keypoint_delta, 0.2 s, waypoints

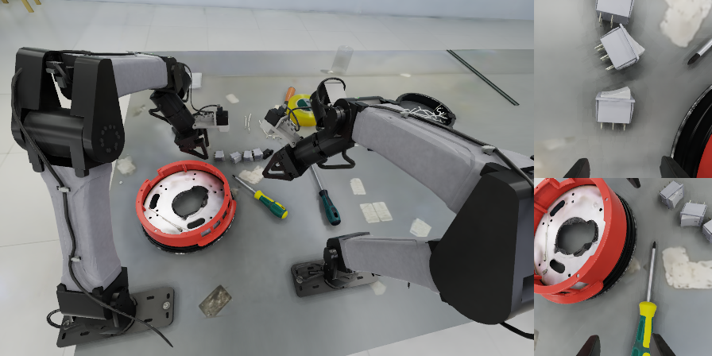R 50 421 324, -66 74 7, 50 37 78, 37. L -134 504 448, 42 91 -5, 10 -10 -99, 52. Camera 555, 8 81 58, 100 -9 0

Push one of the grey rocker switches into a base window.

R505495494486477474475488486 L508502506506498499513493509
